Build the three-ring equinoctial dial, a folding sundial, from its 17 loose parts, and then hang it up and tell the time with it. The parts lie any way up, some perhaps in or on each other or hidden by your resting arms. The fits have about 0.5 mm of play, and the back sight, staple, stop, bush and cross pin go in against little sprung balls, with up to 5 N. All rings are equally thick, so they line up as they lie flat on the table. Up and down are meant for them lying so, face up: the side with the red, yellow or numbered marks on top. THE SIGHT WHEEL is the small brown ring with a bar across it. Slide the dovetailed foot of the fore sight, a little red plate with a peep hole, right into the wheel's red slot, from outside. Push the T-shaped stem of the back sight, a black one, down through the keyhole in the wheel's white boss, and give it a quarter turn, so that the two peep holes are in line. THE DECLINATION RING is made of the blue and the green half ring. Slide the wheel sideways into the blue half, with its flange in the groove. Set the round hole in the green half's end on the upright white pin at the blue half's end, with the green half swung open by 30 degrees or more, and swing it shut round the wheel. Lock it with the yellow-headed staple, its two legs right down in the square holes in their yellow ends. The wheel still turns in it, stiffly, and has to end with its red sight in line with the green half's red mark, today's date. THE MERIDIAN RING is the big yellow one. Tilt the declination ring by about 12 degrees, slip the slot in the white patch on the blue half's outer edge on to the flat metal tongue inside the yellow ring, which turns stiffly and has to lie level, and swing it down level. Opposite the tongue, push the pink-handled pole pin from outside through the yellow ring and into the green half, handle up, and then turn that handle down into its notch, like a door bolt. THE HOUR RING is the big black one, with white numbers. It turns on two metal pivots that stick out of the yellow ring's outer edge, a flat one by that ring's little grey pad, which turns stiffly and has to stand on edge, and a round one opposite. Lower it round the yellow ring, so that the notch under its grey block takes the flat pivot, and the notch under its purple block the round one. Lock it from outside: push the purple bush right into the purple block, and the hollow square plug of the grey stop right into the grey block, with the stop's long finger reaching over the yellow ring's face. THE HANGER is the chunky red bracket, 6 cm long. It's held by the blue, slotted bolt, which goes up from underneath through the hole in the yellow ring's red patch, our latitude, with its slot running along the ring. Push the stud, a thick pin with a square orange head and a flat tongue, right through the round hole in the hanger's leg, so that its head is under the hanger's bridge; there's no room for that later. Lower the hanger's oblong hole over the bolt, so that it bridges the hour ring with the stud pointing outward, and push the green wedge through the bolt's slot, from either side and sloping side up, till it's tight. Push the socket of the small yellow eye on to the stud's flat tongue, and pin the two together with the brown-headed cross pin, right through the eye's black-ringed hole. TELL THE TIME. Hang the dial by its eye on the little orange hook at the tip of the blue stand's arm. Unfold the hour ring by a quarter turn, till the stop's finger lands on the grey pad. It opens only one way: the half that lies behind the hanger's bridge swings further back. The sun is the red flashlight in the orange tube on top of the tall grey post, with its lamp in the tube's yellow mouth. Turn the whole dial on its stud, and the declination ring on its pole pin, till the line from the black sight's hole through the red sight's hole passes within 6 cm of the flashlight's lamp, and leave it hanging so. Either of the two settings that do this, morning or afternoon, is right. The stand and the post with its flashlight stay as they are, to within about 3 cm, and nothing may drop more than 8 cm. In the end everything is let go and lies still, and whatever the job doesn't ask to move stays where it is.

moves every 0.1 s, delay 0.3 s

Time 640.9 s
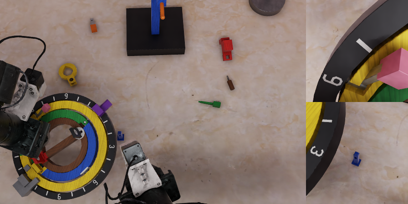C567 R492679290466560573590499543022 L441679305508597521594500467062

L525502517503490506490
L530500519502492503490
L531497522501492501490
L527495520501493500490
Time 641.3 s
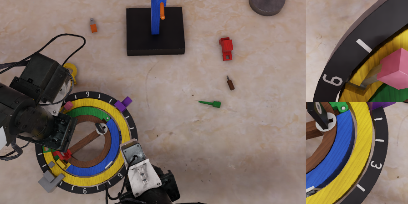C567 R492679290466560573590499543022 L451683307500599517596505471062

L530498517500494499490
L532500514498494499490
L528500512498495500490
L532503510497496499490
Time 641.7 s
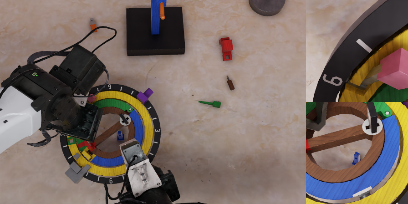C567 R492679290466560573590499543022 L462684312499599515597505475062

L534504507496496499490
L531504506496496499490
L533507505495496499490
L534509503494496499490
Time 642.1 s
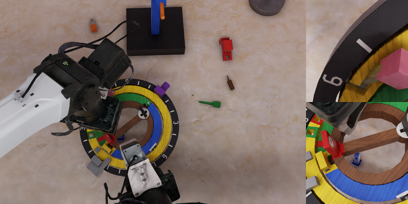C567 R492679290466560573590499543022 L472686316499599512597504477062

L530508502495496500490
L529509500496497500490
L525508498496497500490
L523507499497497501490
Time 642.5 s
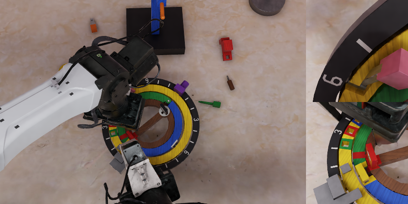C567 R492679290466560573590499543022 L483690318500600507598501478062

L520506499497497501490
L515504498497497501490
L511503498497498501490
L508502498498498501490
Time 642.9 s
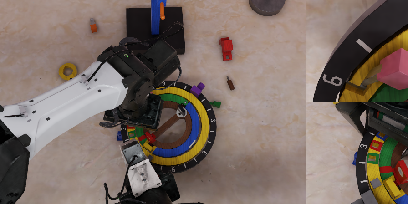C567 R492679290466560573590499543022 L492694318501600504598500479062

L508503498
L508503498
L509503499498499502490
L509502499
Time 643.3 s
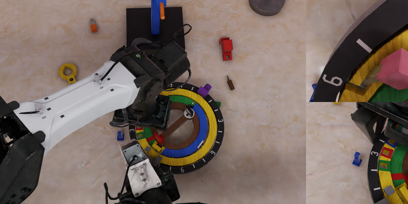C567 R492679290466560573590499543022 L496695317501600502598499480062

L506501499
L502499498
L500498498
L500498499
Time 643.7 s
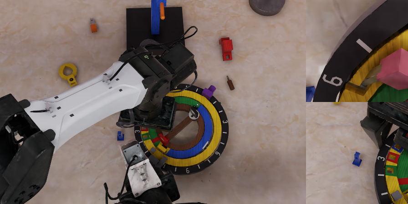C567 R492679290466560573590499543022 L499697317501600501598499480062

hold
hold
hold
hold
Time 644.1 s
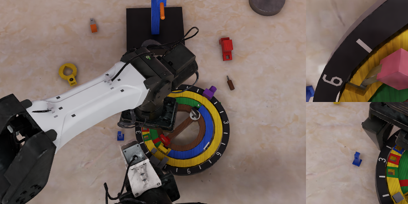C567 R492679290466560573590499543022 L499697317501600500598499481062

hold
hold
hold
hold
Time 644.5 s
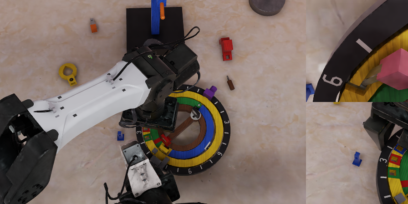C567 R492679290466560573590499543022 L499697317500600500598500481062

hold
L491501502
L483501504501501501490
L476502502
L471501501501502502490
L471495503502502501490
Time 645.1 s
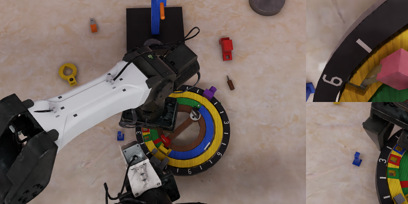C567 R492679290466560573590499543022 L499697316499600499598501481062

L476489505503503499490
L481488505504503498490
L483491503504503498490
L485494501503503499490
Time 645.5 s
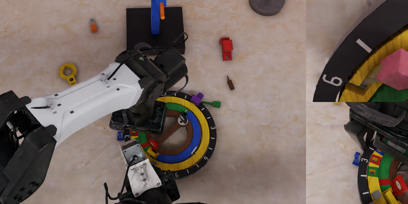C567 R492679290466560573590499543022 L492700316495600496598504481062

L485495501503502499490
L487494503503502499490
L487494503503501498490
L487496502502501498490
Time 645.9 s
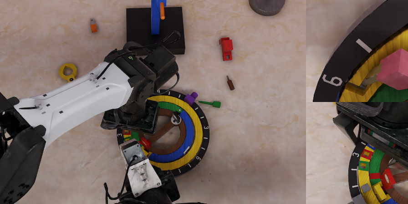C567 R492679290466560573590499543022 L488700316495600497598504479062

L489496501
L491496501
L492496501
L492496501
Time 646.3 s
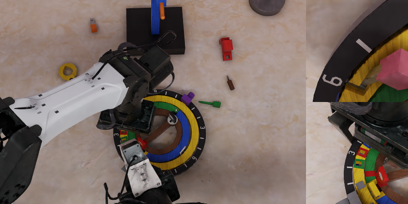C567 R492679290466560573590499543022 L486700316495600498598504479062

L492496501
L492496501
L494496501
L497496500
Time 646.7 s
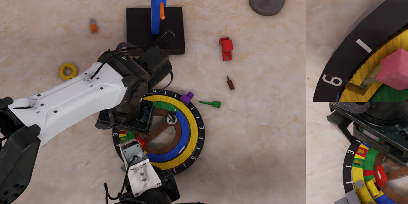C567 R492679290466560573590499543022 L486700316495600498598504479062

L500496500
L501497500
hold
hold
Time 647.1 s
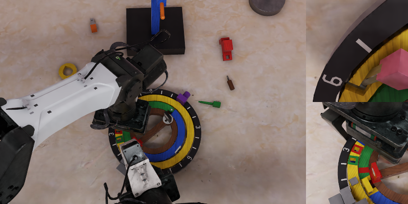C567 R492679290466560573590499543022 L484700317496600498598504478062

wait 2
L502501499
L503503499501500500490
L503504499
L502506499
L501504499
L501503499
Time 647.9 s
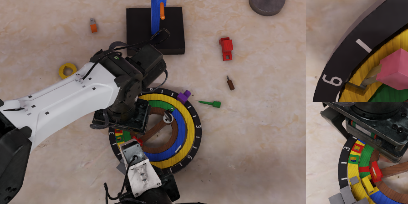C567 R492679290466560573590499543022 L484699317497600499598503478062

L502502499
L502502499
L501502499
L501502499
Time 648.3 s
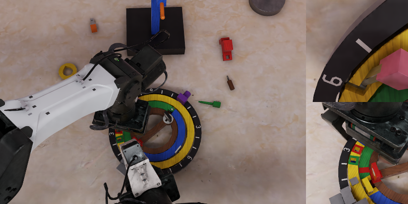C567 R492679290466560573590499543022 L484700317497600499598503478062

L501502499
L501502498
L500502499
L500502499
L500502499
hold
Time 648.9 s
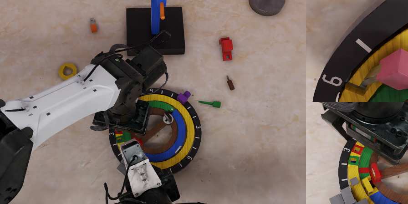C567 R492679290466560573590499543022 L484700317496600500598504478062

hold
hold
L500502500
L500502500
L500501500
L500501500
L501501500
hold
L501502499
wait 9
L501502500
L501503500
L501503500
L501504500
L501505500
L501505500
L501506500
L501507500
L501507500
L501507500
L501507500
L501507500
L501507500
L501507500
L501507500
L501507500
L501507500
L501507500
L501507500
L501507500
L501507500
L500506500
L499505500
L500504500500501501490
L500502500
L500503500500502501490
L500503500
L500502500
L500502500500503501490
L500502500500504501490
L500502500500504500490
L500502500
L500502500
L500502500
L500502500500500500490
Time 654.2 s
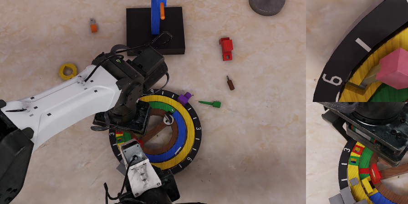C567 R492679290466560573590499543022 L484700317496600500597504476062

L499502500
L499502500500498500490
L499502500
L499502500
L498502500500497500490
L498502500500496500490
L498502501500496500490
L497502501500496500490
L497502501500495500490
L497502501500495500490
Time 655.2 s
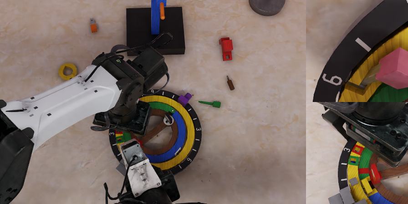C567 R492679290466560573590499543022 L484700317496600501597504476062

L497502501499495500490
L497502500499495500490
L497502500499495500490
L497502500499495500490
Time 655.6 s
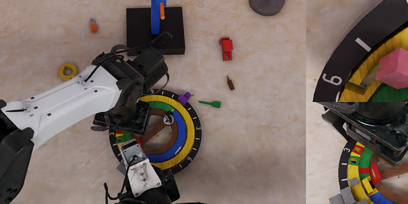C567 R492679290466560573590499543022 L484700317496600501597504477062

L496502500499496500490
L496502500
L497502500499498500490
L497502500
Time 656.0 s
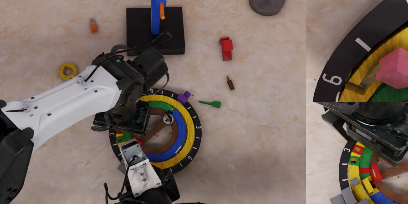C567 R492679290466560573590499543022 L484700317496600501597505478062

L497502500
L497502500499499500490
L497502500
L496502500499500500490
L496502501
L497502500499501500490
L498502500
L498502500
L497502501499501500490
L497502501
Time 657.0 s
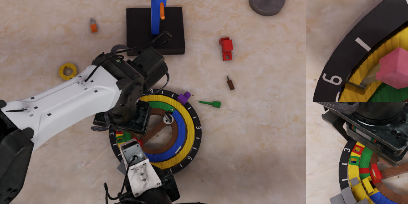C567 R491679290466560573590499543022 L484700317496600501597504477062

L498502501499502500490
L498502500
L498502500
L498502501
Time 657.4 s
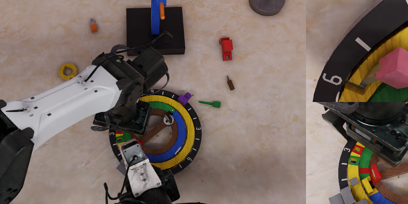C567 R491679290466560573590499543022 L484700317496600501597504476062

L498502501499499500490
L498502501
L499502501499498500490
L499502501
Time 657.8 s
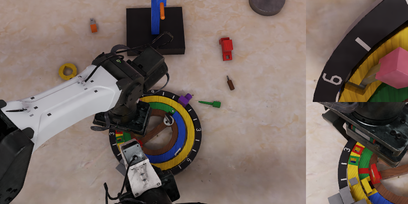C567 R491679290466560573590499543022 L484700317496600501597504475062

L499502501499497500490
L499502501499497500490
L499502501499496500490
L499502501499496500490
L499502501499496500490
L499502501499496500490
L499502501499496500490
L499502501499497500490
L499502500499497500490
L499502500499497500490
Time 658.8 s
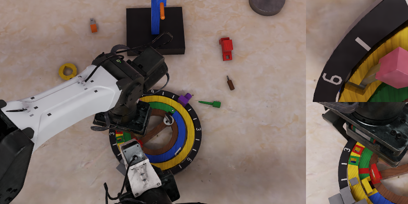C567 R491679290466560573590499543022 L484700317496600501597504476062

L499502500499497500490
L499502500499497500490
L499502500499497500490
L499502500499497500490
L499502500499497500490
L499502500
L499502500
L499502500499497500490
L499502500499496500490
L499502500499496500490
L499502500499495500490
L500502500499496500490
L500502499499496500490
L500502499499496500490
L500502499499497500490
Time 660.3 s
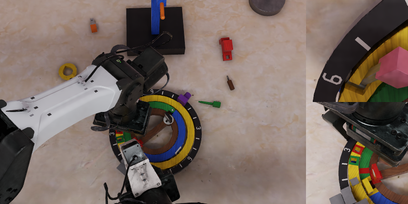C567 R491679290466560573590499543022 L484700317496600501597504477062

L500502499
L500502499
L500502498499499500490
L500502498
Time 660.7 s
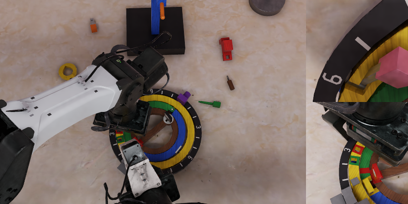C567 R491679290466560573590499543022 L484700317496600501597505478062

L499502498
L499502498499500500490
L499502498
L499502498499501500490
L499502498
L499502498499502500490
L498502498
L498502498
L498502498
L497502498499501500490
L497502499
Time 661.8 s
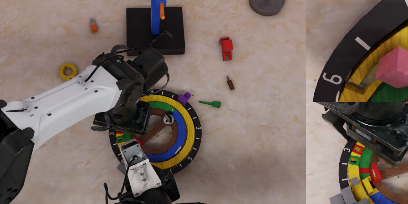C567 R491679290466560573590499543022 L484700317496600501597505477062

L496502499
L496502500
L496502500499499500490
L496502500
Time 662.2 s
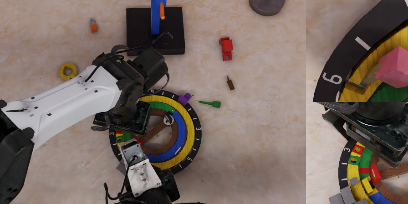C567 R491679290466560573590499543022 L484700317496600501597504476062

L496502500499498500490
L496502500
L496502500499497500490
L496502500499497500490
L496502500499496500490
L496502500499496500490
L496502500499496500490
L497502500499495500490
L497502500499495500490
L497502500499495500490
L497502500499495500490
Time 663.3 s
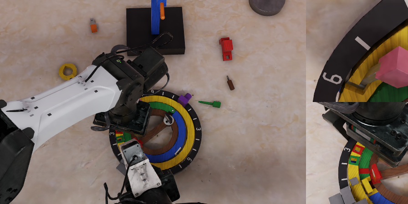C567 R491679290466560573590499543022 L484700317496600501597504476062

L497502500499496500490
L497502500499496500490
L498502499499497500490
L499502498
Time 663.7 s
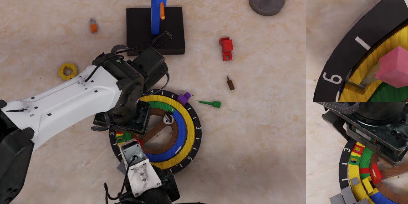C567 R491679290466560573590499543022 L484700317496600501597505477062

L499502499499498500490
L498502499
L498502499499499500490
L498502499
L499502499
L499503499
L499504499
L499505499
L499506499
L498507499
L498507499
L498507499
L498507499
L498507499
L498507499
L498507499
L499507499
L499507499
L498507499
L498507499
L498507499
L498507499
L499507499
L499503498
L498499498499500501490
L499496499
L500492500500500500490
L504490499501499499490
L509487499502499498490
L515487499
L519487500
L519487503
L514488504502497498490
L510488504501497499490
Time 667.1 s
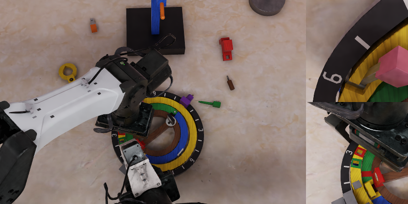C567 R491679290466560573590499543022 L486700316495600501597505476062

L506488504501497500490
L506485505502497500490
L508479506503498499490
L510475506504498498490
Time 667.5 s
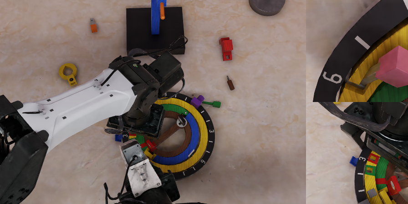C567 R491679290466560573590499543022 L492702316497600501597503475062

L507476506504498498490
L503477505503497499490
L500478505503497499490
L500478506503497499490
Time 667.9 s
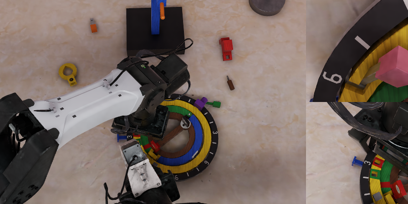C567 R491679290466560573590499543022 L494703316496600500597504475062

L500478506503497499490
L499478506503498499490
L499480505503498499490
L498485503503498499490
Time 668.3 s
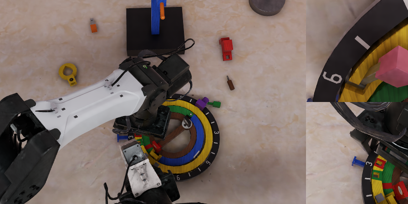C567 R491679290466560573590499543022 L495703316496600500597504475062

L498487502
L499488503503500499490
L500490503503500498490
L501494503
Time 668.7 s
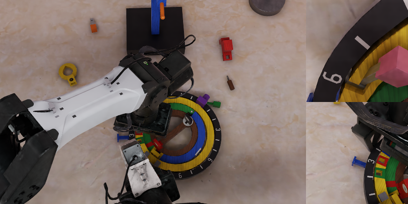C567 R491679290466560573590499543022 L495700316496600500597504477062

L501498502
L501502502
L500502502
L501502501
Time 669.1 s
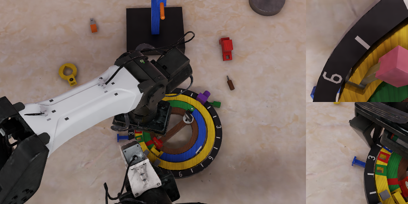C567 R491679290466560573590499543022 L495697316498600502597503477062

L501502501
L500502500
L500502500
L500502500
L500502500
L499502500
L493500503499505501490
L486498506499510501490
L477495511500516501490
L469492514500519502490
L465489513500522502490
L465488512500524502490
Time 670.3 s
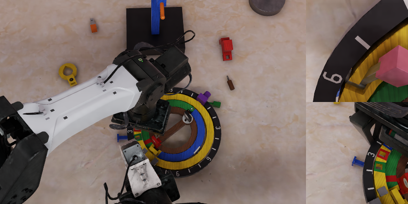C567 R491679290466560573590499543022 L494697318498600503596503472062

L464489508500525503490
L464491505499526503490
L463492503498526504490
L463492502498526504490
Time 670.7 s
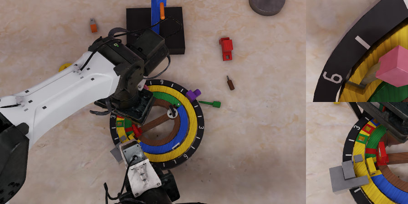C567 R491679290466560573590499543022 L486694323498600505591503458062

L463492501498526504490
L463492498498526504490
L464492497497526504490
L464493496497526504490
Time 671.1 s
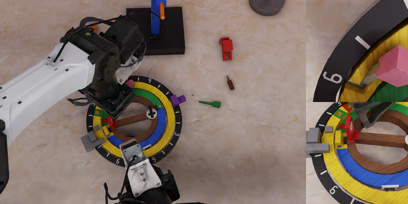C567 R491679290466560573590499543022 L474691328497600507577507437062

L465494494496525504490
L466496492496524504490
L469495489495523503490
L471493488494523502490
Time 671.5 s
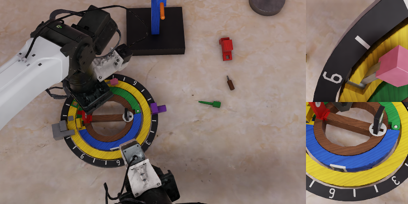C567 R491679290466560573590499543022 L464688331497600509561509421062

L472492486493522500490
L473492484492522499490
L475492482492521498490
L478493480492521498490
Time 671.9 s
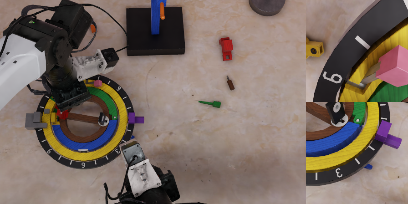C567 R491679290466560573590499543022 L454685331496599510544511411062

L486496480492516497490
L489498480492514497490
L491500481492512497490
L491500481492511497490
